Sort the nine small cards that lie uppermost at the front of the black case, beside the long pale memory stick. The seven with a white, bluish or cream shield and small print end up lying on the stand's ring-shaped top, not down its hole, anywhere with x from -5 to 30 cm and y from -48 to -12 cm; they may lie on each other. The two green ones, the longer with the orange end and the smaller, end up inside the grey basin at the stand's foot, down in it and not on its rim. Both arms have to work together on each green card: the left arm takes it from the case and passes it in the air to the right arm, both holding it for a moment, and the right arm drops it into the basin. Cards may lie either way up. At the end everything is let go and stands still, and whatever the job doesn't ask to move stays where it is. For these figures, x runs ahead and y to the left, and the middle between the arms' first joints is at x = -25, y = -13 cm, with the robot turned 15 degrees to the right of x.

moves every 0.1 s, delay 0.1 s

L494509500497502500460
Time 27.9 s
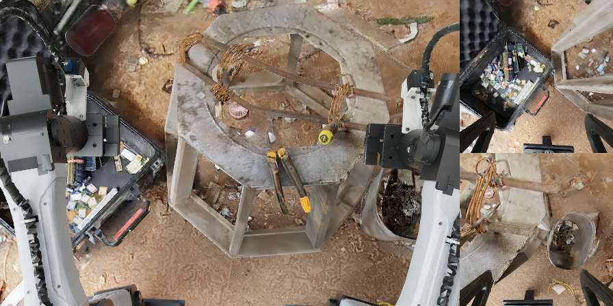C567 R567677327503588548600502491093 L438678336502589546600501494093

L488519501495503500460
L475539502489507501460
L468553504485510500474
L460566506482514500484
L457573506481518500500
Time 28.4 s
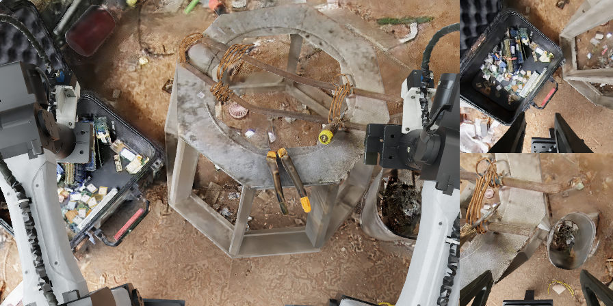C567 R567677327503588548600502491093 L429691335502594533600500492030

L454576506480520500500
L453576506480521500500
L453577505481521501500
L454578502482520502500
L464578498485516502500
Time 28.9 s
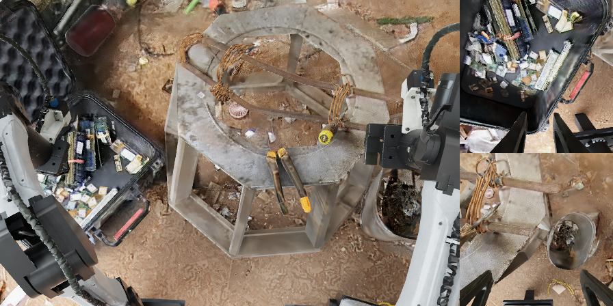C567 R567677327503588548600502491093 L410724337508600502596493474029

L472578496488513502500
L484571494493509502500
L490565495497506502500
L494547497500504501500
L496533500
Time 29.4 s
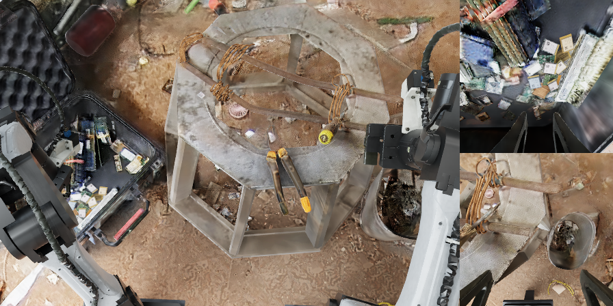C567 R567677327503588548600502491093 L402753334507599487592489463029

L496518501
L498509499
L500506496
L501505494497500498500
L502505492496499498500
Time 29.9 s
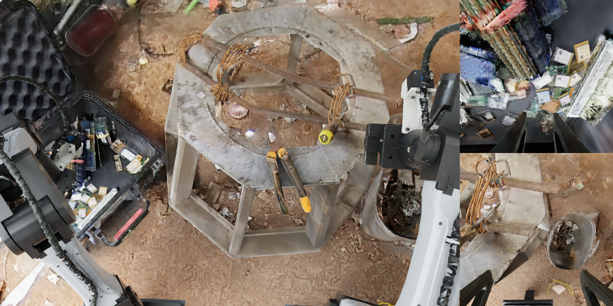C567 R567677327503588548600502491093 L401758336504600491592493461029

L503504491496499498500
L503504492496499498500
L503502493497500498500
L503501494497500498500
L502500496
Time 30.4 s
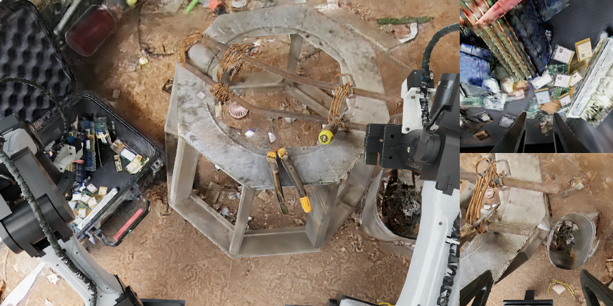C567 R567677327503588548600502491093 L401760335505599489592491462029

L502499497
hold
hold
hold
L499499502
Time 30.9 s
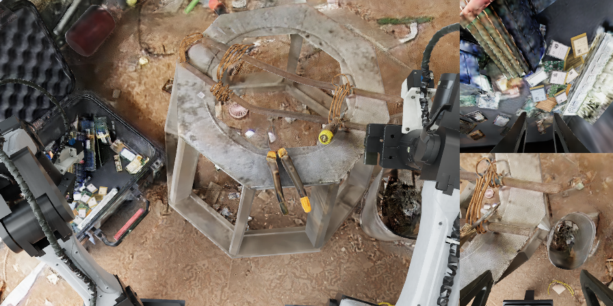C567 R567677327503588548600501491093 L401760334507599487592489462029

L499499502
L499499502
L499499502
L499499502
L499499502
L499499502
L499499502
L499499502
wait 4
L500506499
L500512497501501500500
L501518496
L502522495
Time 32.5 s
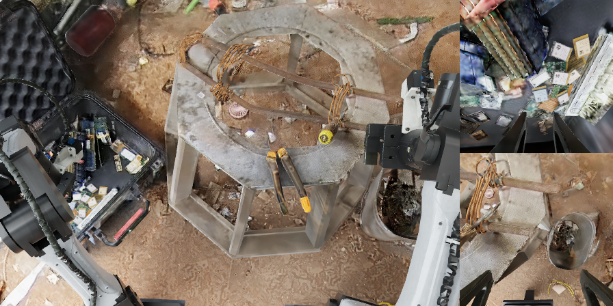C567 R567677327503588548600501491093 L401760334506599488592490462029

L502520496
L501515498
L501510499
L501507498
L502507497
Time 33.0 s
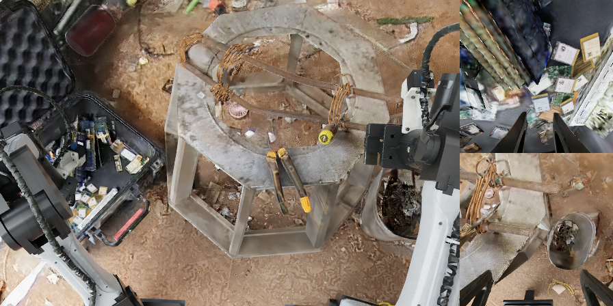C567 R567677327503588548600501491093 L401764333506599488592490461029

L503506496
L503506496
L502505497
L501503499
hold
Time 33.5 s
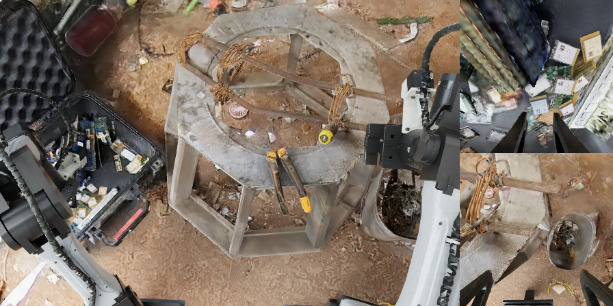C567 R567677327503588548600501491093 L401766333506599488592490461029

hold
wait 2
L502502500
L503504501
L503506500
L502507500
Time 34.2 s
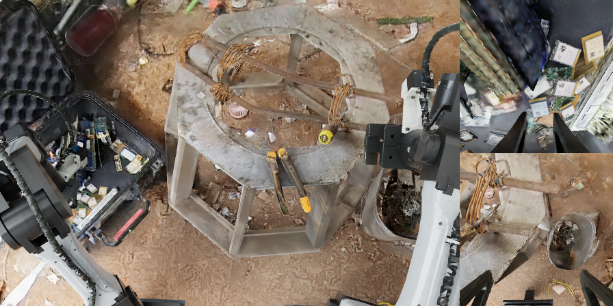C567 R567677327503588548600501491093 L401767332506599488592490461029

L502506501
L502505502
L501504502
L502503502
L502502502500501500495
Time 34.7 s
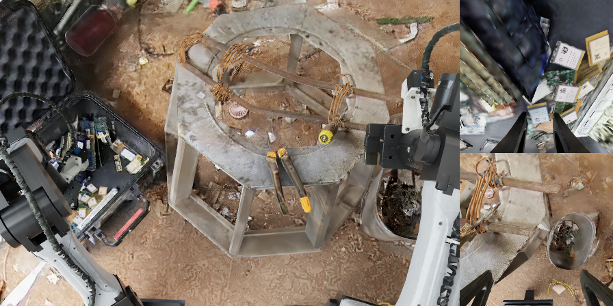C567 R567677327503588548600501491093 L402769332506599488592490461029

L502502502500501500495
L501502501500500500490
L501502501500500501490
L500502502500500501490
L499502501500500501490
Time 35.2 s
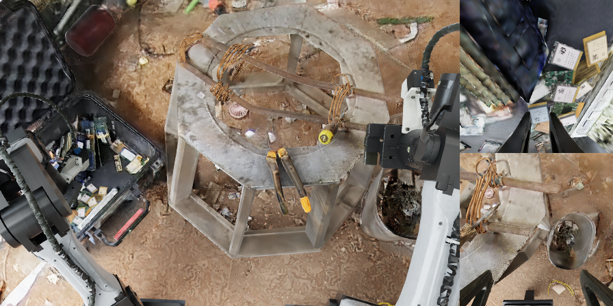C567 R567677327503588548600501491093 L402769332507599488592489461021

L499502501500500501495
L499502501500500501495
L499502501500500501495
L499502500500500501505
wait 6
L500491501499500500507
L499479502
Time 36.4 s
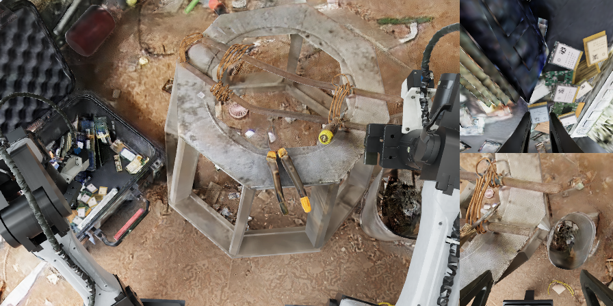C567 R567677327503588548600501491093 L402769332507599488592489461021

L498455503
L498432504
L506407503502499501500
L515391501504498501500
L536391498506496499500
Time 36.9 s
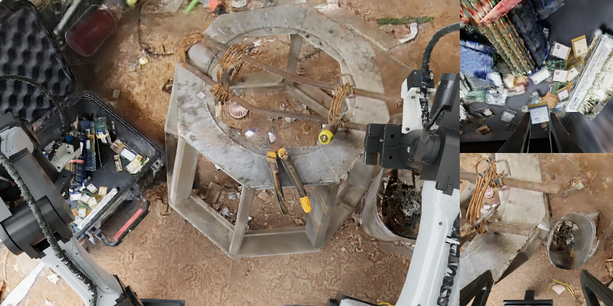C567 R567677327503588548600501491093 L401753336505599490592491461021

L553399496507493496500
L569410495508491493500
L576417497511488491500
L577419499513486491500
L576419500515485492500
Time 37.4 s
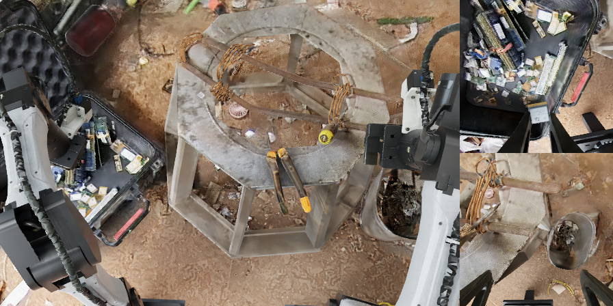C567 R567677327503588548600501491093 L420720341505600505593497463021

L574418501516484492500
L573419501516483492500
L572425500515482491500
L570431499513482491500
L567444499510482491500
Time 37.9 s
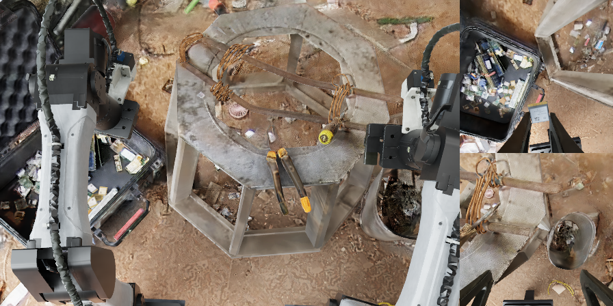C567 R567677327503588548600501491093 L452692348510596526596498472021

L564456501507482492500
L557476503502483492500
L551488505499484493500
L532500502496486496500
L518507501495489499500
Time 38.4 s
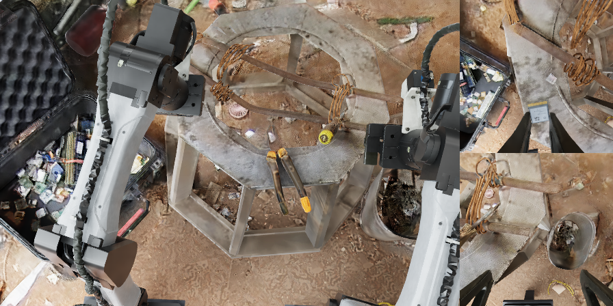C567 R567677327503588548600501491093 L481682352516593533598489482021

L504509497494491501500
L497507496495494502500
L494500496498496502500
L494495495501497501500
L494493495
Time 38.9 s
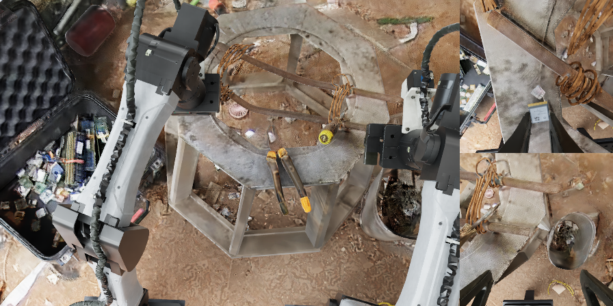C567 R567677327503588548600501491093 L485688353514595526599488490021

L494493495
L494493495
L494493495
L494493495
L494493495
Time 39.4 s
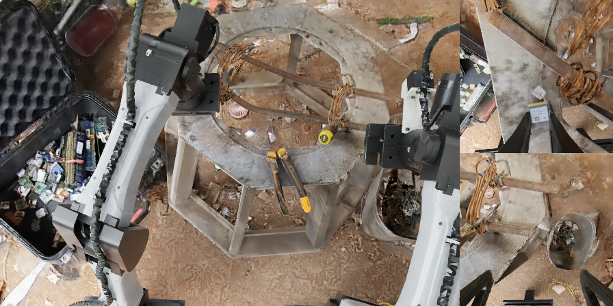C567 R567677327503588548600501491093 L485688353513595527599489492021

L496494496
L498494497
L500495498
L501497499
hold
